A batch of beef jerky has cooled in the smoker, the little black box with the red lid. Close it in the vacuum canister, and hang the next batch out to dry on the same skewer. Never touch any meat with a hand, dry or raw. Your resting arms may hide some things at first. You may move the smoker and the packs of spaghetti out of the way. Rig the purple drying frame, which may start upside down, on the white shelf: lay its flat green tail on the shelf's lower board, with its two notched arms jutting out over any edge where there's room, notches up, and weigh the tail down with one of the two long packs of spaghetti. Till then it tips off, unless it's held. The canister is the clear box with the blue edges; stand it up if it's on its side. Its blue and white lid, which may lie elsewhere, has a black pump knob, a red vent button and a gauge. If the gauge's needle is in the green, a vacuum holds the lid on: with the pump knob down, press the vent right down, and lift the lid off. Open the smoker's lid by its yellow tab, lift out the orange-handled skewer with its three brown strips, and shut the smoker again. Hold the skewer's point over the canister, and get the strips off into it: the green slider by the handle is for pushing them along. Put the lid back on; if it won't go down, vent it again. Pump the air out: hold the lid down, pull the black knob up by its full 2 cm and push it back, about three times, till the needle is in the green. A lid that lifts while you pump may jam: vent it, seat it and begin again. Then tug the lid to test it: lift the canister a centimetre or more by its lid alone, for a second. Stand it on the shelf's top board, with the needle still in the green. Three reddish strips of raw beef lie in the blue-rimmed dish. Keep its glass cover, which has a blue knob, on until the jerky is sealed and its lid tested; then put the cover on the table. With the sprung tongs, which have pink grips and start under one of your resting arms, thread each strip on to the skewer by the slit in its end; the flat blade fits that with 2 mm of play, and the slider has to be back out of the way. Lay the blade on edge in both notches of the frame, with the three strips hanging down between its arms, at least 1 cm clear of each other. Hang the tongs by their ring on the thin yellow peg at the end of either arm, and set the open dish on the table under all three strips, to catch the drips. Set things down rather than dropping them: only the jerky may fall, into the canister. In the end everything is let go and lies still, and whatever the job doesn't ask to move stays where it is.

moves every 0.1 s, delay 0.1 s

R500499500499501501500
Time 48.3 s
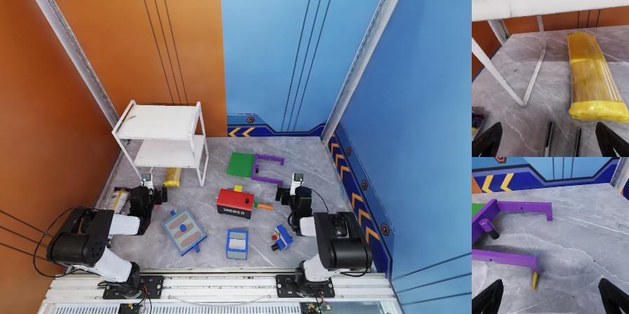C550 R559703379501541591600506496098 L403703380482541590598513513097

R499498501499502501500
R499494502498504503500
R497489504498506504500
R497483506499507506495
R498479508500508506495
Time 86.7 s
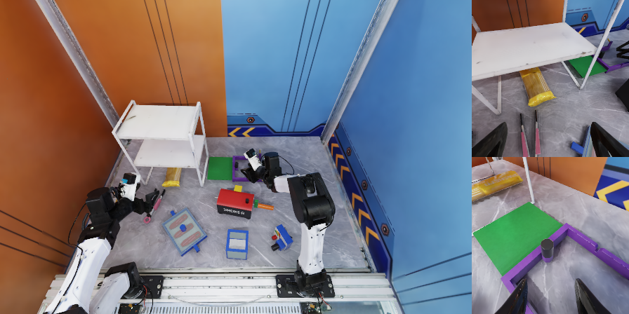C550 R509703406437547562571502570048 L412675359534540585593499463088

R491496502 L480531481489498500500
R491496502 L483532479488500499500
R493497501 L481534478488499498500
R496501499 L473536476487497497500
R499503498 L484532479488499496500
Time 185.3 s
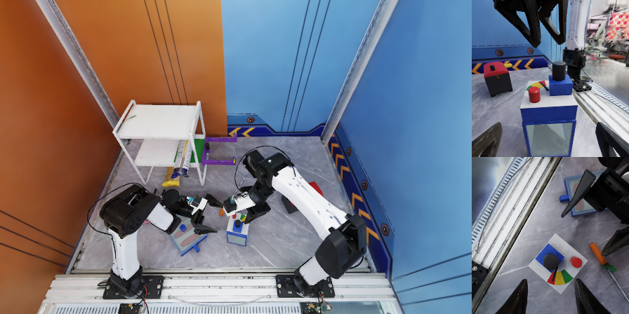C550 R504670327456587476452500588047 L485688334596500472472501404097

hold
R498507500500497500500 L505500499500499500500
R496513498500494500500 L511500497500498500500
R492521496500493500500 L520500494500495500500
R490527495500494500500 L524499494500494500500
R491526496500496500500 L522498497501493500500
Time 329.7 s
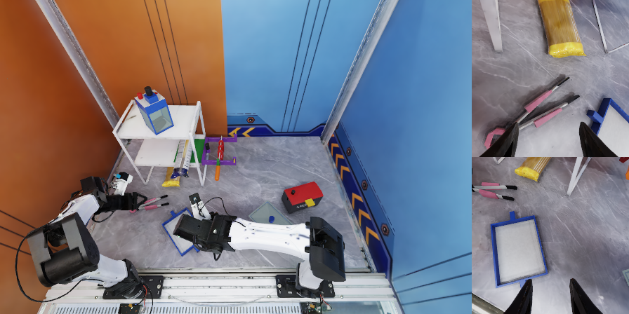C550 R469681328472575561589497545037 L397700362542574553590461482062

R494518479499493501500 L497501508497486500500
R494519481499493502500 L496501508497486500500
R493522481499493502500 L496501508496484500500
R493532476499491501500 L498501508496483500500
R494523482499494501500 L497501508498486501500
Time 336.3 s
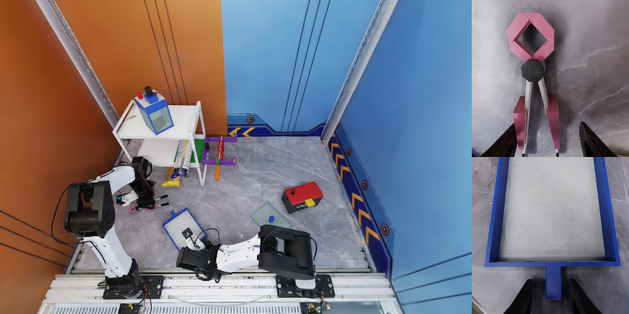C550 R460718314462579548576498564037 L401717366500600503467498594062

R494498504 L501506491
R495498504 L501505492
R496497502 L501503495
R497497501
R497497500
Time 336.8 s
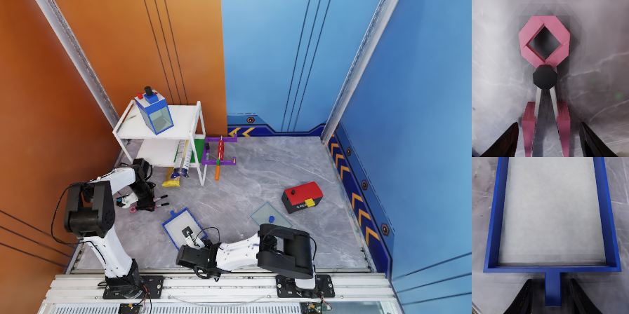C550 R459719315461579547577499564037 L401719364501600500467500594062

R498498500
R499498500
hold
hold
R500499500501500501463 L500499500500500500460
R500499500501500501463 L500499501500500500460
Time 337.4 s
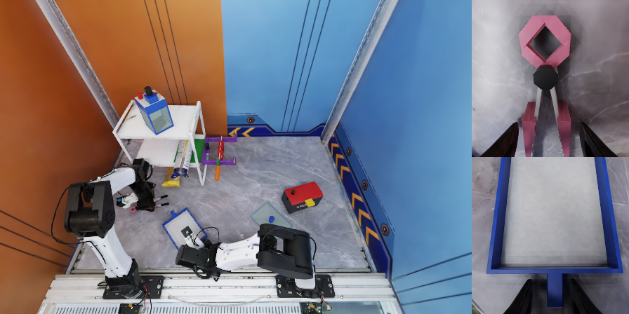C550 R459718315461579547577500564027 L401719364501600500467500595054

R500494500501500501484 L500495500500500500460
R500490500500500500488 L500490501500500500476
R500482500500500500488 L500482500500500500478
R500473500500500501487 L500473501500500500478
R500470500 L500470503501500500478
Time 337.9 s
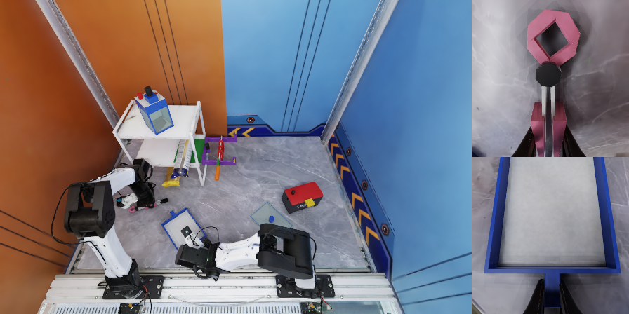C550 R459718315462580547577499564014 L401718363501600498467502594023

R500468500 L500469504
R498470501502500503490 L500475502
R496474502502501504490 L500480501
R496478503502501504490 L500484502
R496479503502501505490 L500485503503500500490
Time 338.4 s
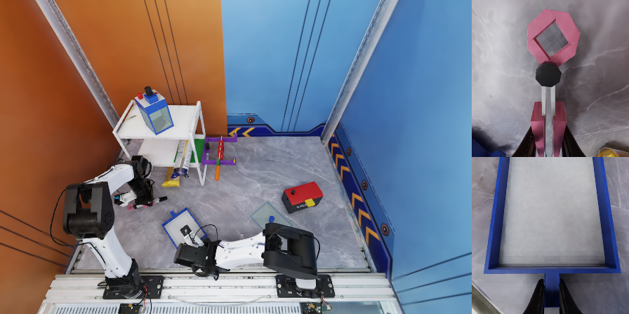C550 R460715315464582545576498565014 L401714363501600497467503594023

R494479503502501506490 L500485505504500500490
R494478503502501506490 L499485505504500500490
R494480503502501506490 L500486505503500500490
R495485503502501504490 L500491503
R497493502 L500497500
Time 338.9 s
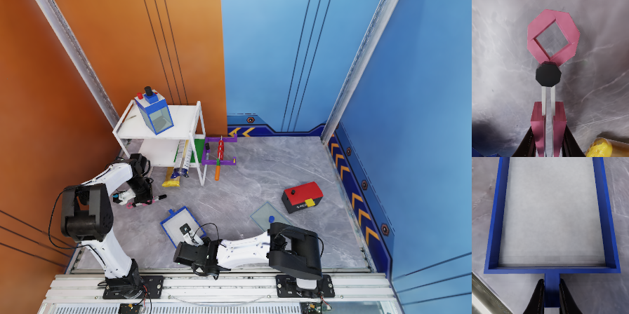C550 R459710315461580546576500565014 L401710364501600500467500594023

R500499502
R502502501
R501502501
R501503500
R501503500
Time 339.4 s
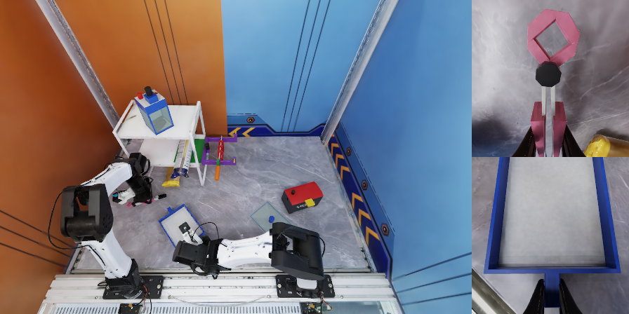C550 R458709315460579547577500564014 L401710364501600500467500594023

R501503499
R501503499
R501503499
R501503500
R501503500
R511499502500499499490 L499500501500502500490
R521495503 L498499503500504500490
R534491507499497499490 L498499503500504500490
R542485511499496499490 L499499503500503500490
R539484512499495500490 L499499503
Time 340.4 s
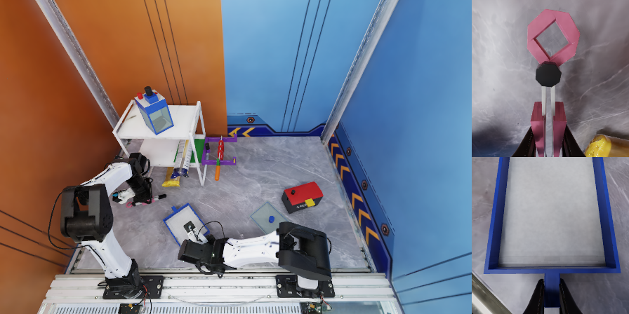C550 R464707317461579548577499564014 L401710364501600500469500595023

R537487512499493499490 L499499503
R537493512498492498490 L499499503
R539496514498491497490 L500499503
R539498517498490497490 L500500503
R536499518498489497490
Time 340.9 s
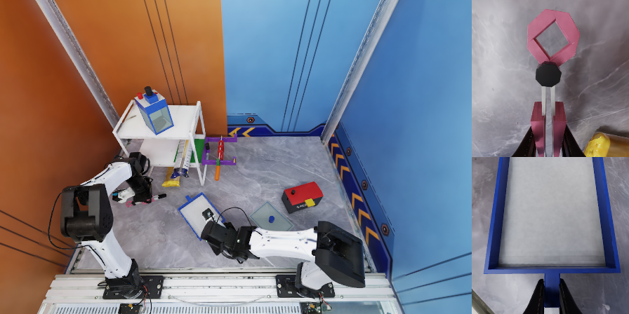C550 R480700326460578548576499565014 L401709365501600501471500596023

R534501518497488498490 L500502500
R520504508497488498490 L500503499
R519506508497488499490 L500503499
R519507511497488500490 L500503499
R524507516497488501490 L500502500
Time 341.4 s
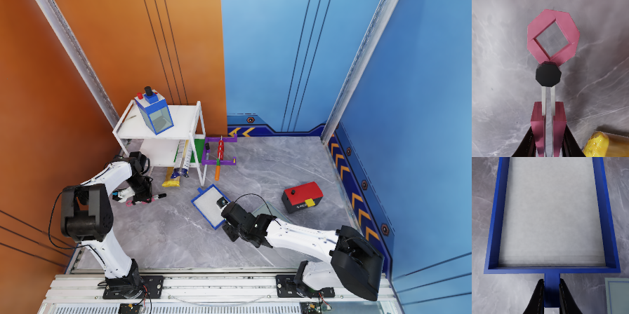C550 R493699336461580546573497568014 L401709365501600500471500596023

R526505521498489502490
R522505520499487503490
R515504515499487504490
R513505516499486505490
R512507519499486505490
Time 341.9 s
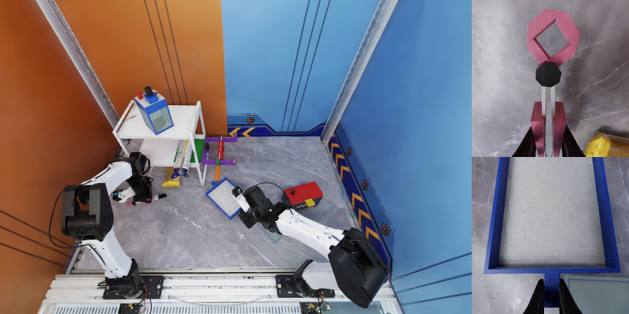C550 R507701348462581544572496570014 L401709365501600500471500596023

R509508517499487505490
R507507521500487505490
R505503526501486507490
R500498524502488508490
R499496530503488509490
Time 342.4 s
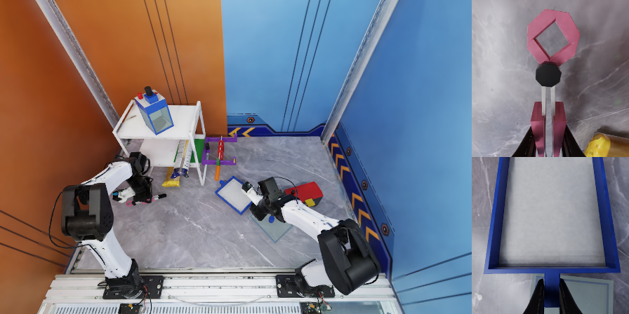C550 R517707356462584539569497573014 L401709365501600500471500596023

R498496531504487509490
R494496526503488509490
R496498530503489509490
R494499532502488509490
R492499528502489509490
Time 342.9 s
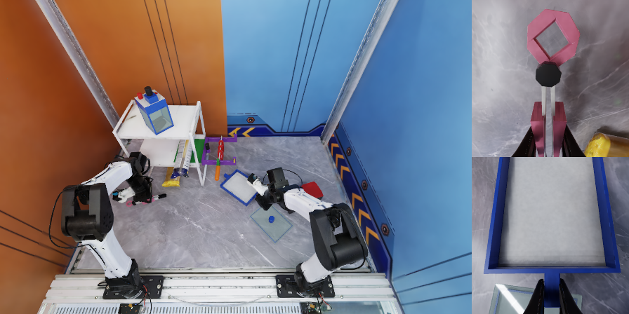C550 R522708368459583538565497576014 L401709365501600500471500596023

R491501531502489509490
R487501531501488509490
R485500527501489509490
R481501528500490509490
R476503526500489509490
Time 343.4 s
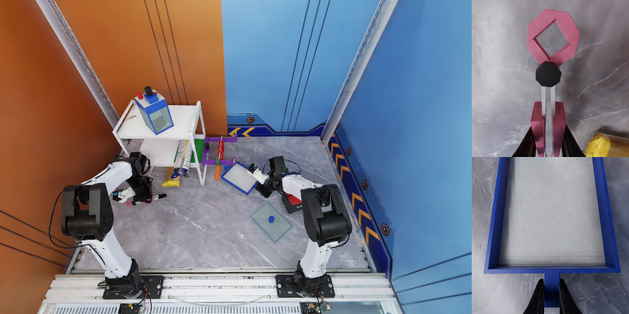C550 R523710383457582538561496579014 L401709365501600500471500596023

R474503527499489509490
R469504526499489509490
R466504521498490509490
R467503515498490508490
R466504510497490508490
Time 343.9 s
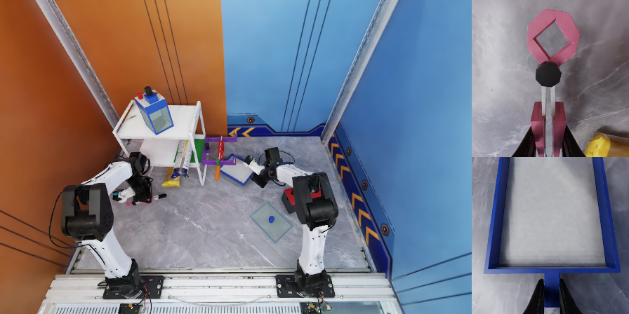C550 R518712397454580539558494581014 L401709365501600500471500596023

R469505505496491508490
R471505504496492508490
R475505500496493508490
R479508496496493508490
R483510494496494508490
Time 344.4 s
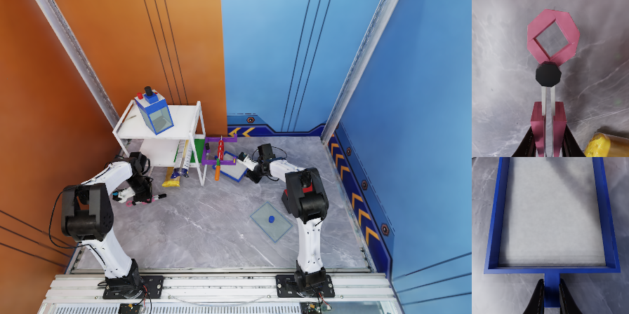C550 R512713403452580538555493583014 L401709365501600500471500596023

R485511493496494508490
R484511494497494508490
R484509495498494508490
R484509495498494509490
R484509495498494509490
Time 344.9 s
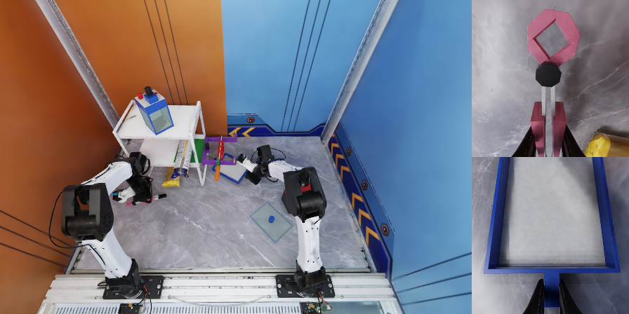C550 R512716402453580536555495584014 L401709365501600500471500596023

R485508494498494508490
R485507493497494508490
R486507492497494508490
R486507491497494508490
R486506491497494508490
R486506491497494508490
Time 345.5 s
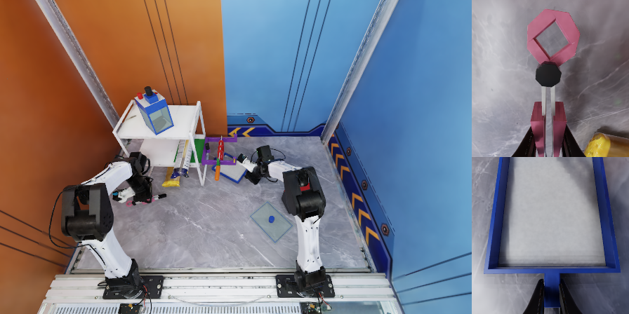C550 R511717403452580537554494584014 L401709365501600500471500596023

R487506491497495507490
R489504492497496506490
R492502492498497504490
R495502494498498503490
R497501496
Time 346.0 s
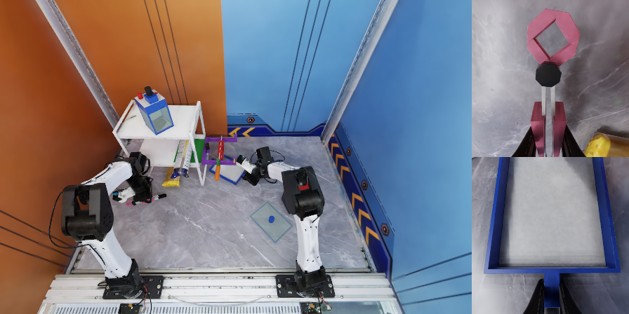C550 R509718402446577534551499586014 L401709365501600500471500596023

R499500498
hold
hold
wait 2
R501500500500500500523 L502493499502503501490
R501500500499500500523 L504486498503505502490
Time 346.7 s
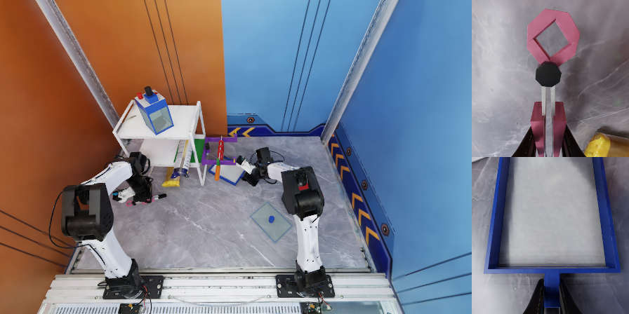C550 R508718401445577532551500586015 L401709365501600500471500596023

R506494497499500499519 L507474495506510504490
R513489494 L508462493508514506490
R526480491 L511454490511518509490
R538470489 L511455486511520511490
R549464492 L511464485510521513490
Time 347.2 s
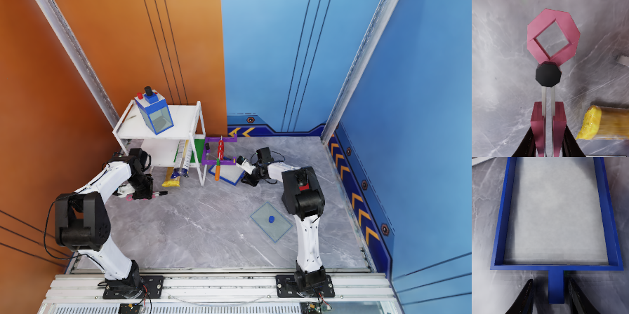C550 R509717400444577531550502587035 L405699366498599511484489598023

R552464494 L509473483508520513490
R539475492 L504484485505516512490
R529482491499498498500 L504485487506516512490
R524482492499498498500 L505484488508517513490
R518481494 L509482488511520515490
